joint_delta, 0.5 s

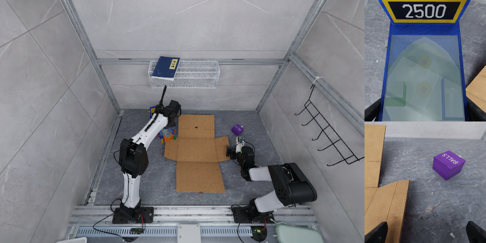R joints 7 88 18 44 8 1, 367 -282 58, 90 -3 -44, -1 -100 5, 94. L joints -27 117 111 -67 -29 -45, 448 184 170, 44 32 -84, 44 -89 -11, 84. Camera -114 64 889, 64 -1 -77, 0 -100 1

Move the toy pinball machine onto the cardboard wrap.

L405522643386541508486
